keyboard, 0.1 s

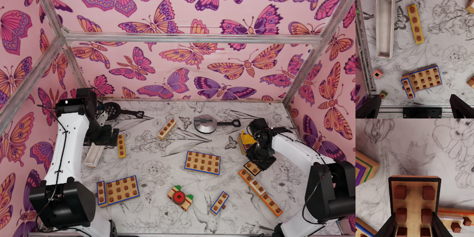R 352 802 417, 13 99 9, 63 -1 -78, 45. L -271 652 418, 0 98 18, 100 0 -1, 95. Camera 879, 1 77 64, 100 -1 0

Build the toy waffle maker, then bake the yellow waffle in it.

R> a11 f3 s6 x15
